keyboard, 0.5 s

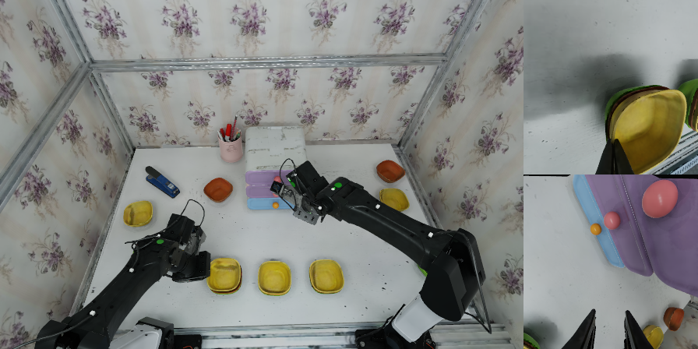R 128 704 473, -5 83 55, 41 -48 77, 30. L -156 810 305, 37 92 13, 93 -37 1, 2. Camera 877, 0 77 64, 100 0 0

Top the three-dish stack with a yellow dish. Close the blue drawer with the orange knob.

R> d57 r14 s29 k2 e4 L> d3 f1 s3 e1 z25
